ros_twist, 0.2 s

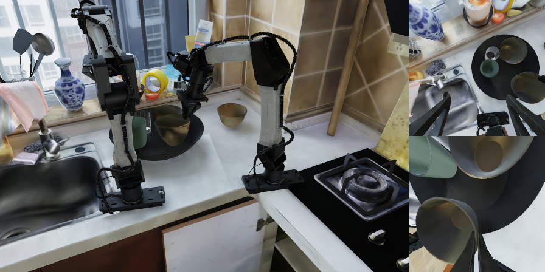R 258 20 342, 6 29 -95, 40 -88 -25, 5. L 280 271 502, 46 -1 -89, -13 -99 -5, 92. Camera -756 150 898, 83 -16 -53, -19 -98 0

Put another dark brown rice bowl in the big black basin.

right_twist: {linear: {x: -0.026, y: 0.186, z: -0.084}, angular: {x: 0.00, y: -0.02, z: 0.38}}
right_gripper: {position: 0.000}
left_twist: {linear: {x: 0.002, y: -0.002, z: -0.004}, angular: {x: 0.00, y: 0.00, z: 0.00}}
left_gripper: {position: 0.094}
